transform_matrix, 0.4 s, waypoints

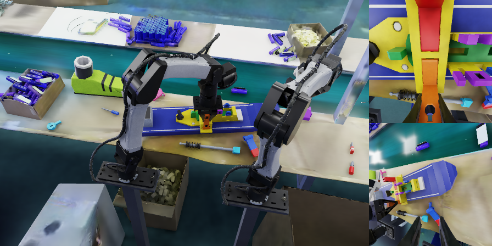R 281 -267 189, 41 43 -81, -1 -88 -47, 29. L 245 -16 80, 3 0 -100, 24 -97 0, 21. Camera -579 -89 970, 66 12 -74, 19 -98 0
right matrix: 0.914 -0.014 0.406 0.281 -0.204 -0.881 0.427 -0.267 0.352 -0.473 -0.808 0.189; gripper: 0.029
left matrix: 0.970 0.243 0.031 0.245 0.243 -0.970 0.004 -0.016 0.032 0.004 -0.999 0.080; gripper: 0.021

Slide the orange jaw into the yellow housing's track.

right matrix: 0.913 -0.013 0.407 0.281 -0.204 -0.880 0.428 -0.267 0.352 -0.474 -0.807 0.189
left matrix: 0.970 0.239 0.034 0.247 0.239 -0.971 0.005 -0.015 0.034 0.003 -0.999 0.080; gripper: 0.034
